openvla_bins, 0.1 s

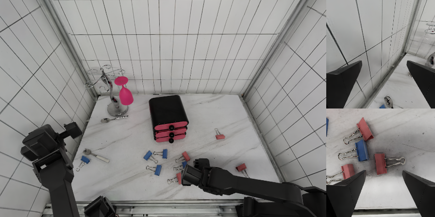R 175 329 700, 1 27 96, 100 3 -2, 69. L -455 97 596, -59 -37 72, 78 -48 40, 86. Camera 802, 0 -64 -77

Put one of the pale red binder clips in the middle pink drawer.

137 121 132 127 137 141 202 128 128 128 128 128 128 255
